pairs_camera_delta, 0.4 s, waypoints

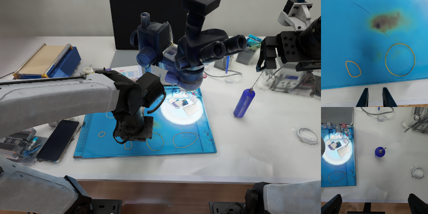R 287 -96 415, 1 25 97, 100 0 -1, 95. L -71 98 554, 1 53 85, 100 5 -5, 22. Camera 552, -1 -66 -75

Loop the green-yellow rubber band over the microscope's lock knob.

L: position x=+23 y=+2 z=+24 rotation rx=+2.1 ry=-2.4 rz=-3.1 grip=-1
